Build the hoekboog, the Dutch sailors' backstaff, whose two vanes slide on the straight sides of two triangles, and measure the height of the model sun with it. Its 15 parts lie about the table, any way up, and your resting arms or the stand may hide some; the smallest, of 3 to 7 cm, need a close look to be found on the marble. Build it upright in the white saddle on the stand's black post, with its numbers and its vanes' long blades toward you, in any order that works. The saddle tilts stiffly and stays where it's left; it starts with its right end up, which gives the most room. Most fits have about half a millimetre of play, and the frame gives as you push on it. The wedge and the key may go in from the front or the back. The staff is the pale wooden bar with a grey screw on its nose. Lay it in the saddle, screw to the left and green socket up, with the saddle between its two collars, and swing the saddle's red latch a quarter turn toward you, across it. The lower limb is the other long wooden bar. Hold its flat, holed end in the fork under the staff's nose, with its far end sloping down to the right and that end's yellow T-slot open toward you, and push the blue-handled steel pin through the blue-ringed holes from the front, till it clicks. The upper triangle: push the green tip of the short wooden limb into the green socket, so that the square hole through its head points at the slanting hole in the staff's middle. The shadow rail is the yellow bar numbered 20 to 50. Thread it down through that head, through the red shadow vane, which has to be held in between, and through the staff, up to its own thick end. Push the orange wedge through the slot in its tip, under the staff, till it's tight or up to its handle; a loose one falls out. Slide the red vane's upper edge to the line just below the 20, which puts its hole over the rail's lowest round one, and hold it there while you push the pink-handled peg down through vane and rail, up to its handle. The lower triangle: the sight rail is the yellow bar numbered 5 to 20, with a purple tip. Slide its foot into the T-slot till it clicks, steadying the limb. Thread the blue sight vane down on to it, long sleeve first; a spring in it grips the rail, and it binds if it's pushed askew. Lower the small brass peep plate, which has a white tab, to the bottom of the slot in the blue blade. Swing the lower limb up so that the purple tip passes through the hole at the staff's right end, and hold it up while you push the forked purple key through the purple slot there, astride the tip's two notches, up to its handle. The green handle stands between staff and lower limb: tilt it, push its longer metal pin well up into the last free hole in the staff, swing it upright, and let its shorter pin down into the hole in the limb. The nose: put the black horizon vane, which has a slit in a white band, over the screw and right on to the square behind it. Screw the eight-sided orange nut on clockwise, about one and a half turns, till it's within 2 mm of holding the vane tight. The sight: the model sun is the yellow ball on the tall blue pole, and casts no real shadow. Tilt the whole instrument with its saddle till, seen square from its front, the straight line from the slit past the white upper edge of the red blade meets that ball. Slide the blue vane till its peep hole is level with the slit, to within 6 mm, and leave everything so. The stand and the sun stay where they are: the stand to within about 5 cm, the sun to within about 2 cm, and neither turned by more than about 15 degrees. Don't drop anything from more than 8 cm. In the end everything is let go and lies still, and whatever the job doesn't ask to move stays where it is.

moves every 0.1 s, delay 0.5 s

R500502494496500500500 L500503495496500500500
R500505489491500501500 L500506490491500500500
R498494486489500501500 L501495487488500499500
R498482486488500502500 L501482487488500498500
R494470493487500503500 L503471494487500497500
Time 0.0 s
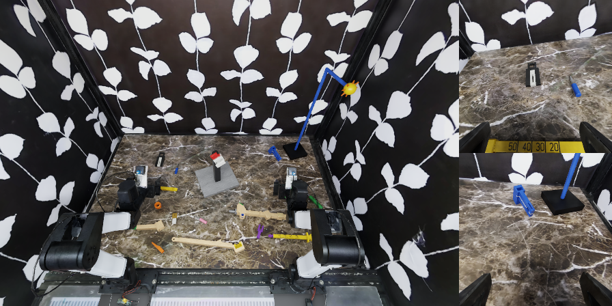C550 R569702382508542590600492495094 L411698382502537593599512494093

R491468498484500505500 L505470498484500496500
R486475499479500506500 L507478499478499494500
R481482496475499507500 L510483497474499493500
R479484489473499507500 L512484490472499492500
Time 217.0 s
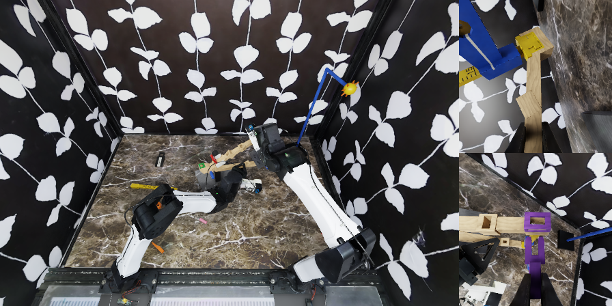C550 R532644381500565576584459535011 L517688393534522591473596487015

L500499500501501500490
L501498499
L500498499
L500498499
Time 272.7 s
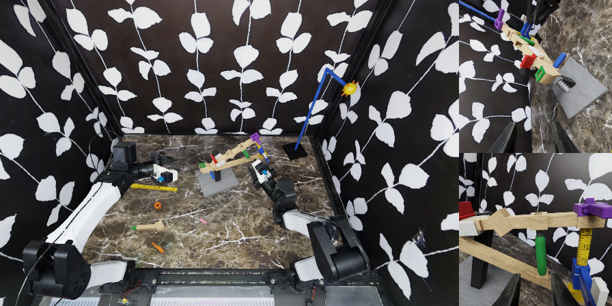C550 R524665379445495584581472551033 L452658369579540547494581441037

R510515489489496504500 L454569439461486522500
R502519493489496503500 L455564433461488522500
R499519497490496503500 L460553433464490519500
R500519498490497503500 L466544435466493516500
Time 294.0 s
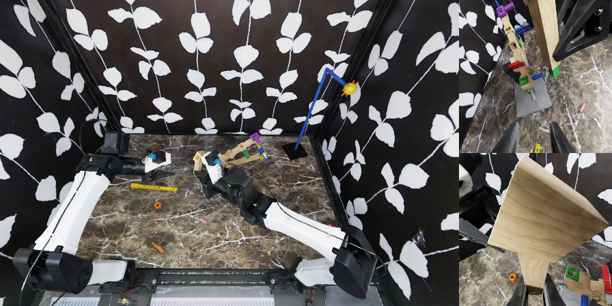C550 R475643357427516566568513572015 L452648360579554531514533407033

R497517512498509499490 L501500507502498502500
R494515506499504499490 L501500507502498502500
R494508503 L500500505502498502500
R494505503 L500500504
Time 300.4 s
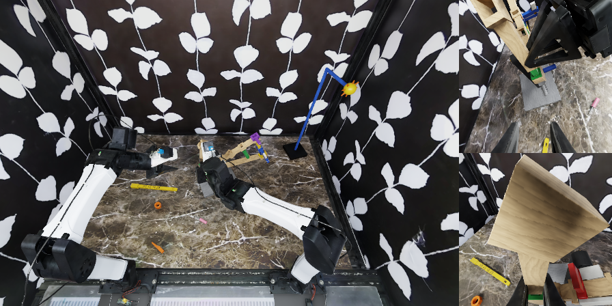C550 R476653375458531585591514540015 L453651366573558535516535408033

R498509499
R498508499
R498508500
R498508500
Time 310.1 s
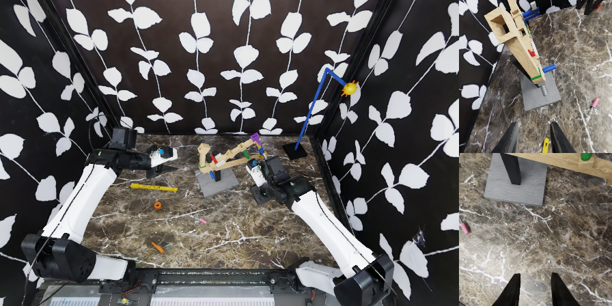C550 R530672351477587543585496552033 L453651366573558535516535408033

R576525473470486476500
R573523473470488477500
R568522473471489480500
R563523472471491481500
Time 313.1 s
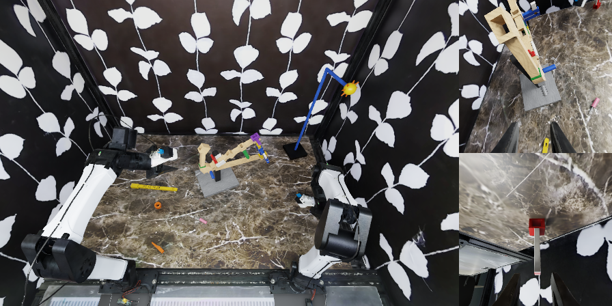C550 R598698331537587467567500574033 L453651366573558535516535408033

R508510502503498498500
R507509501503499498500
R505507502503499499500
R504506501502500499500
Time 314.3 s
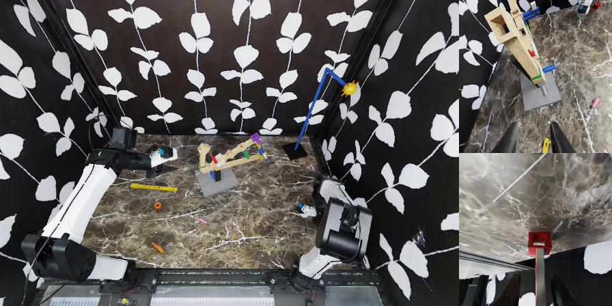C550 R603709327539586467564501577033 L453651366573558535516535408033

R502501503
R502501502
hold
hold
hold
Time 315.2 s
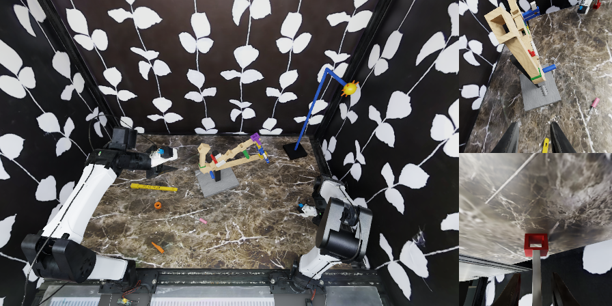C550 R603709327540586468565498576033 L453651366573558535516535408033

R498500499500500501494
R498500499500500501494
R498500500500500501494
hold
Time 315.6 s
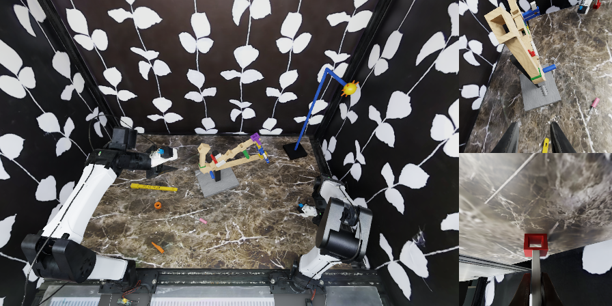C550 R604709327540586468564498576010 L453651366573558535516535408033

hold
hold
hold
hold
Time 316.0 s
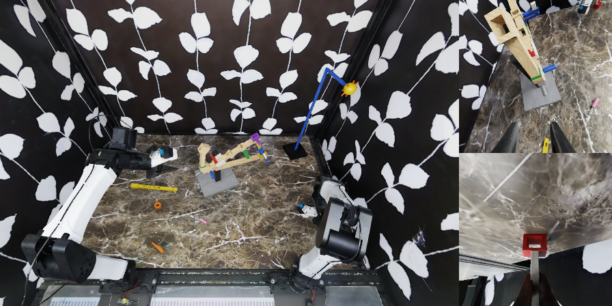C550 R604709327541585468564499577007 L453651366573558535516535408033

R498495496498500501494 L506498500503499501507
R496491492496500502494 L512497501506497502507
R492480491496502504494 L530494495512499502515
R490471492498503505494 L542488490518500501512
R476463499501506510494 L555485488525505498506
R462461501503510515494 L560484491529508495500
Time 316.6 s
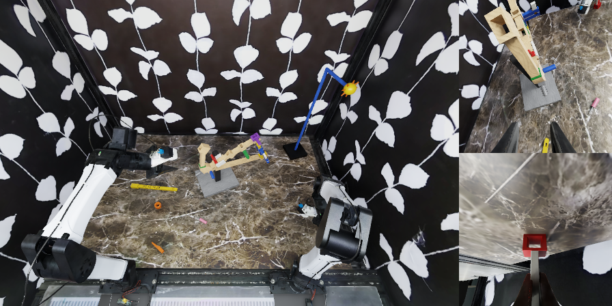C550 R604709327540586467564499577007 L453651366574558535516535408034

R440463507504514524494 L561491495529510493500
R423465511505516530494 L561495496529511491500
R413466515506518534494 L554503497524510491500
R410467518506518536494 L549509499521510492500
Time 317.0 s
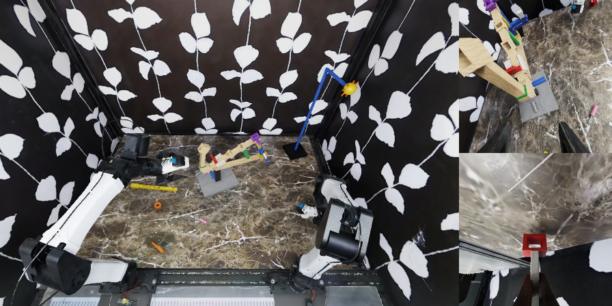C550 R601705325535586464565505576007 L465653360575557534508543410050

R410467520506519537494 L534515504513506496500
R410466523506519538494 L522518505507503499500
R410465524505518539494 L510507507506500499500
R410464524505518539494 L504499508505498498500
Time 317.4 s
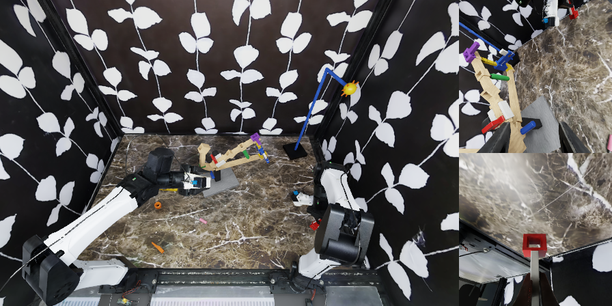C550 R586694330514594468570514570007 L485656351583547530494561421050

R411464526505517539494 L502495508505498498500
R413463530506517539494 L501495508504498498500
R419461533509515537494 L501497507504498499500
R424459534511514535494 L501497507503497499500
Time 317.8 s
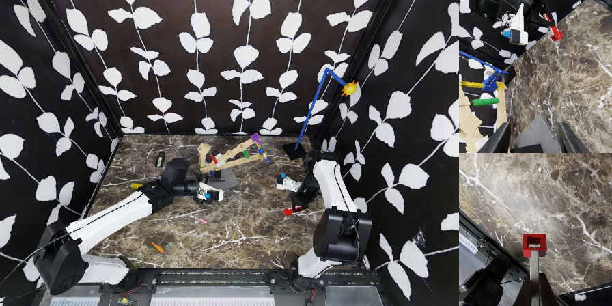C550 R561684339479596480571529564007 L496665348587543524487566426050

R435463527510511530494 L500499506503497499500
R444468520509509526494 L500500504
R461478512506505518494 L500501502
R474484507505502512494
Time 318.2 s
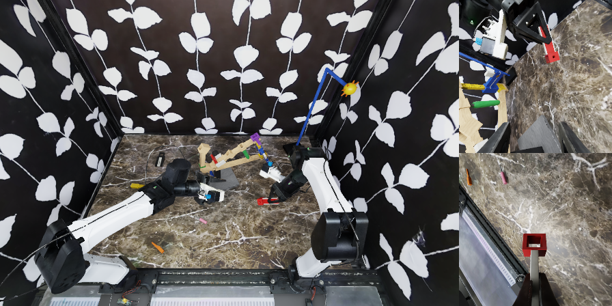C550 R536676344446583487566551555007 L497664349587542524488568428050

R484487506505501509494
R489489505505501507494
R492489505505500506494
R492488505506500506494
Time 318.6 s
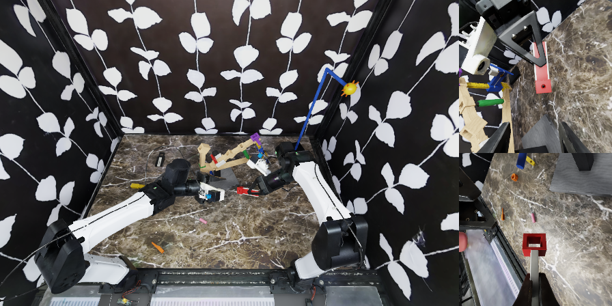C550 R519670349428569498558562553007 L497664350587541527490570429050

R492488505506499506494
R492488505506499505494
R494490504505499505494
R496493503503499503494
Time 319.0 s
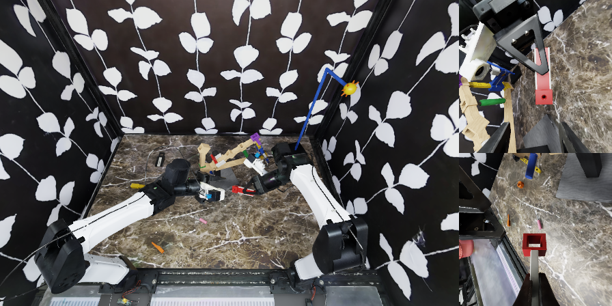C550 R515669349425566499556565551007 L497664351587540528490571430050

R498496502
R499498501
hold
hold
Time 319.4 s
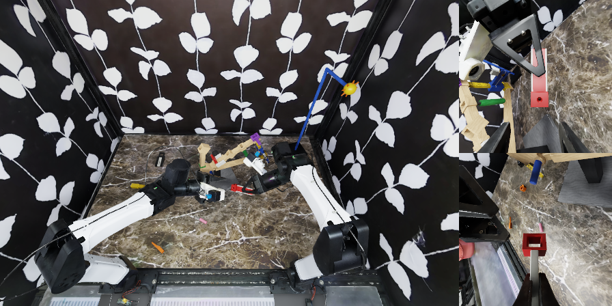C550 R514667350423564501554565553007 L497664350587540528490571430050

hold
L504501502
L508501504501501499500
L515504506
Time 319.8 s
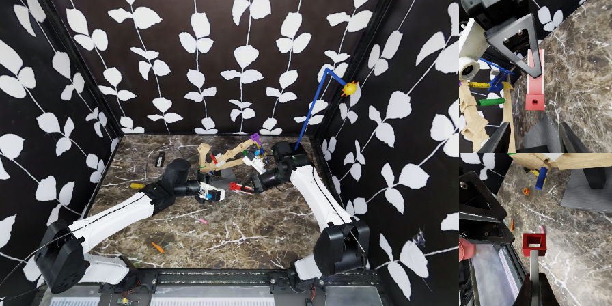C550 R513666350421562501553565554007 L497664350587540528490570430050

L518502509502501499500
L519499509503501499500
L513491509504500498500
L512487509505499497500
R498499498 L513487509505500497500
R498499498 L515488509504500497500
R497498497 L516489509504500497500
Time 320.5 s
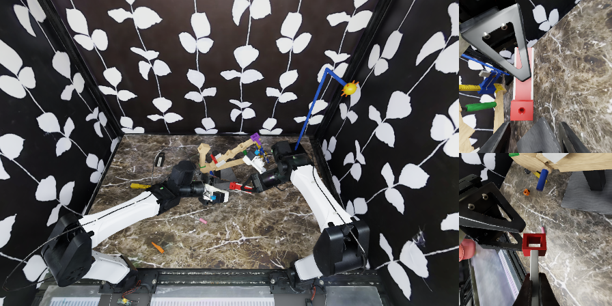C550 R513666351422562502553565555007 L500669351587543525487568428050

R495497496499498503494 L515488508504500496500
R494496495499498504494 L515489506504501496500
R492495494499497505494 L516489505504501497500
R492495494499497505494 L515489505504501497500
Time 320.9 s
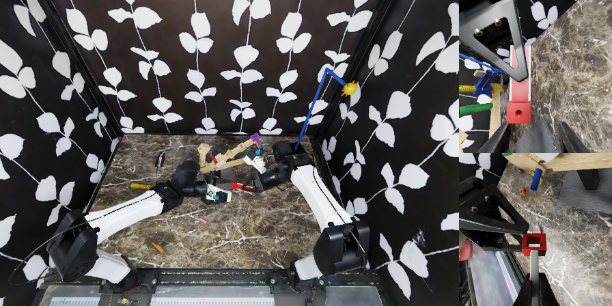C550 R515667351423564503555563554007 L502671352586544525487568428050

R491494493499496506494 L514488504504501497500
R490493493499496506494 L513487503504502496500
R489493492499495506494 L512487503504502496500
R489493492499495506494 L512487503504502496500
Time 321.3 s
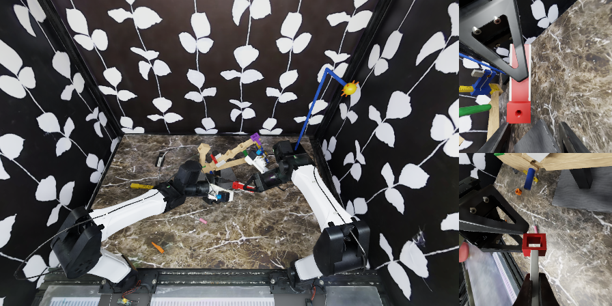C550 R516667352425566505558562553007 L503672352586544526487567427050

R489493492499495507494 L512487503504502496500
R489493492499495507494 L512486503504502496500
R489493492500495507494 L512486503504502496500
R489493492499495507494 L512486503504502496500
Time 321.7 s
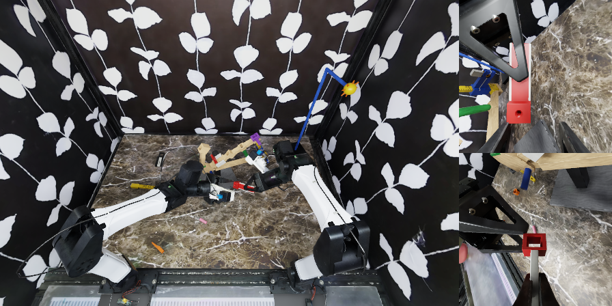C550 R516668353426567506559561552007 L504672353585545526487567427050

R489493492499495507494 L504491500502502498507
R489493492499495507494 L496495497501501499507
R489493492499495507494 L495495497500501499500
R489493491499495506494 L492490496501502499500
R490493492499496506494 L490486496502502498500
R491494493499496506494 L488482494503503497500
R494495495500497505494 L487479495504503497500
R497498497 L489479497505502497500
L490480499505501497500
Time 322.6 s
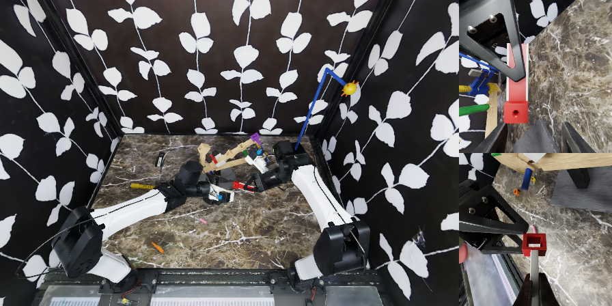C550 R516668352425566505558562553007 L504672352585545526487567427057

R506506503500503496494 L492485500504501498500
R510509506500504494494 L493489500503501498500
R510509506500504493494 L495492500
R509509505500504494494 L495493500
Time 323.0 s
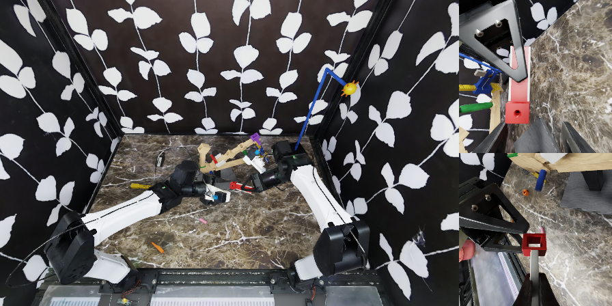C550 R513665350420561501551566555007 L501669350586544525487567427057

R508508504500503494494 L495492500
R506506503500503496494 L495492500
R504504502500502497494 L496493500
R502502501 L498495499
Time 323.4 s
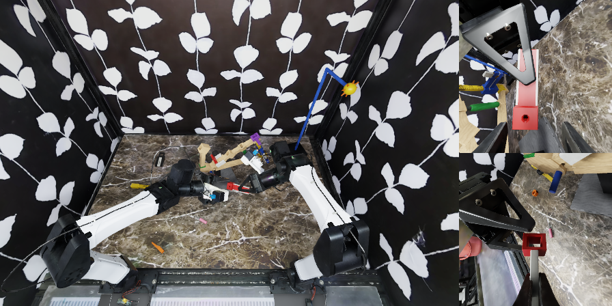C550 R511664349418558499547568556007 L500667350587542526488569428057

hold
hold
hold
hold
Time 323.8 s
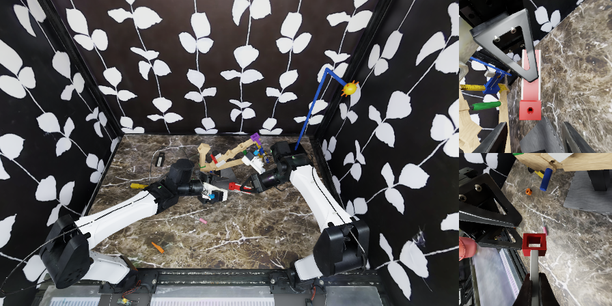C550 R512666350421561501551566555007 L499666351587541526489570429057

hold
hold
hold
hold
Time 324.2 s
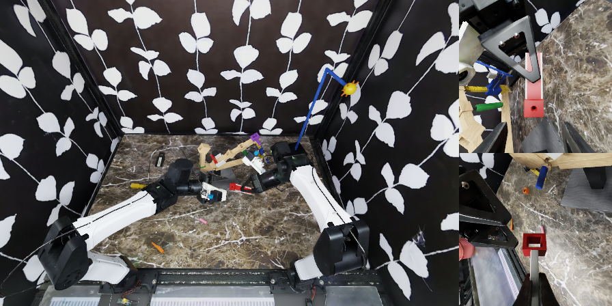C550 R513666350422562501553565555007 L499665350588541526488570430057

L502499501
L503499502
L507501504501500499500
L510502505
L514504506
L516505507
L517504508
L518500508502499498500
L516497507502498497500
L515497507502498497500
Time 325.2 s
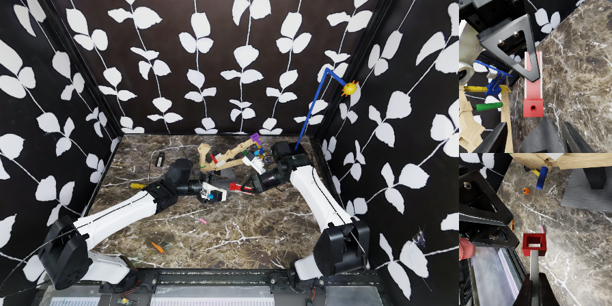C550 R513666350422562501553565555007 L499665351588541526488570430057

L515497507501498498500
L515500507
L515501507
L514501505
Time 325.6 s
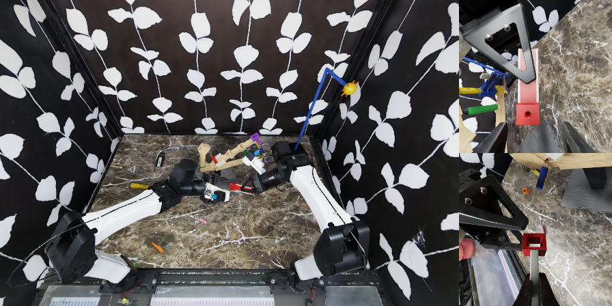C550 R513666350422562501553565555007 L501668352588542525487570430057

L512500505
L510498505
L509497505
L508497505
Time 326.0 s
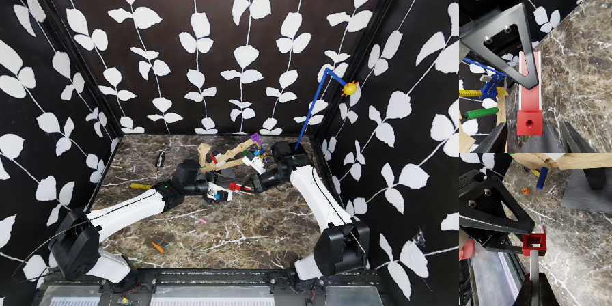C550 R513666350422562502553565555007 L504669352588541525487570430057

L508497505
L507498503
L504498502
L502499501
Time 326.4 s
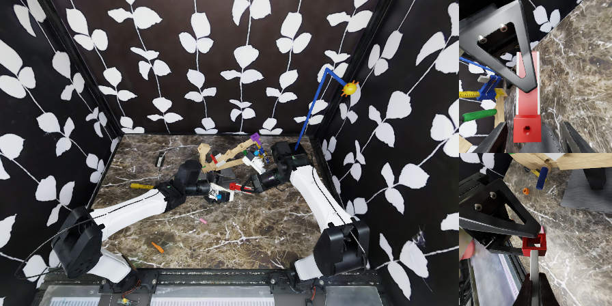C550 R513666350422562502553565555007 L505670353588541525487570430057

hold
hold
hold
hold
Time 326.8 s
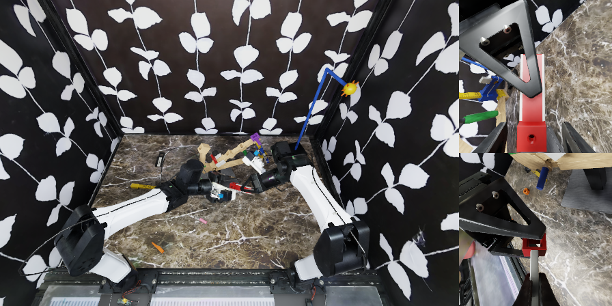C550 R513666350422562501553565555007 L506669353588540526489571430057

L500500499500501500460
L500500499500501500460
L500500499500501500462
L500500500500501500477
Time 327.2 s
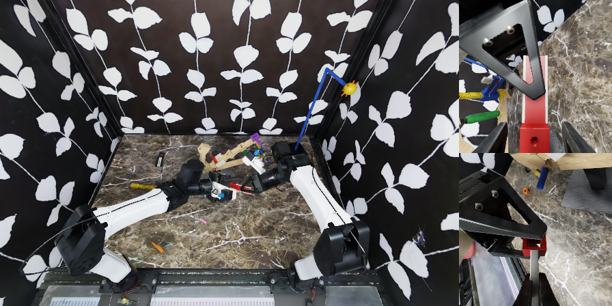C550 R513666350422562501553565555007 L507669354588539527490571430057

L500500500500501500478
L500500500500501500478
hold
hold
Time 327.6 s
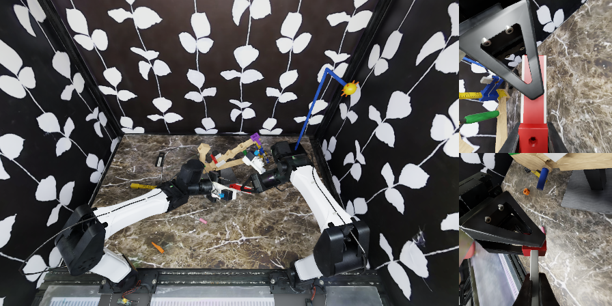C550 R513666350422562502553565555007 L507669354588540527489571430023

hold
hold
R500500500500500500519
R500500500500500500519
R500500500500500500515
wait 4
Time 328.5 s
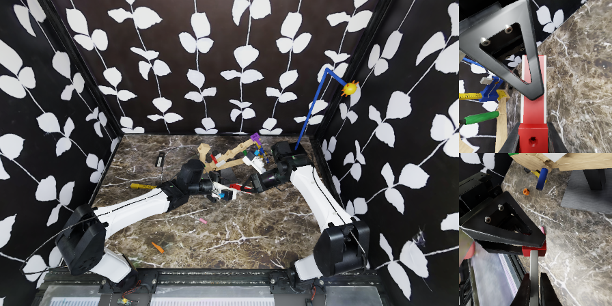C550 R513666350422562502553565555018 L507669354588540526489571430023

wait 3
R503497500
R506494499
R516486498
R525479499
R526478498
R522484494498498500500
R512496492495497500500
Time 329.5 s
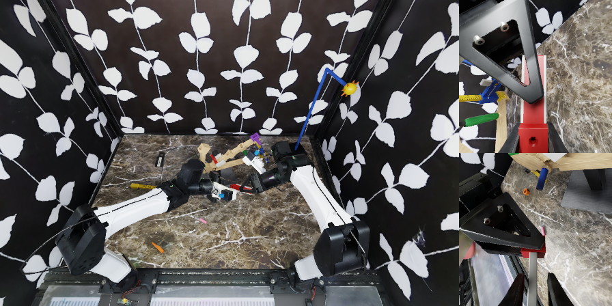C550 R513666350422562502553565555025 L507669353588539525488571430023

R505502493495497500500
R501505495495497500500
R500504498496498500500
R500503500497499500500
